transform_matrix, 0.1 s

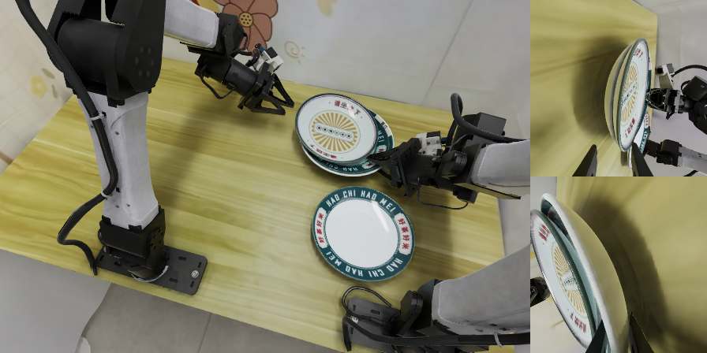R 316 -148 27, 42 67 -61, -33 -52 -79, 18. L 377 68 76, 2 -87 -50, -7 -50 86, 29. Camera -79 -13 551, 49 14 -86, 26 -97 0
right matrix: 0.845 -0.333 0.419 0.316 -0.535 -0.516 0.668 -0.148 -0.006 -0.789 -0.614 0.027; gripper: 0.018
left matrix: 0.997 -0.071 0.023 0.377 -0.015 -0.497 -0.867 0.068 0.073 0.865 -0.497 0.076; gripper: 0.029

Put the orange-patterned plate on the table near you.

right gripper: 0.000
left matrix: 1.000 -0.015 0.010 0.373 0.000 -0.514 -0.858 0.057 0.018 0.858 -0.514 0.065; gripper: 0.030
